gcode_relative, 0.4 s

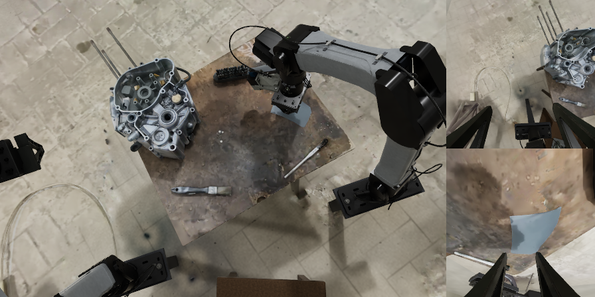R 285 -207 55, -8 -4 -100, 73 -68 -3, 45. L 277 382 299, 43 -1 -90, -2 -100 0, 92. Camera -3 -3 843, 28 1 -96, -31 -94 -10

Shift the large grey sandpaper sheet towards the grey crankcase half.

T1 G91 G1 X-8.2 Y-3.1 Z-7.3 A0.3 B-0.4 C-1.5 S45.3
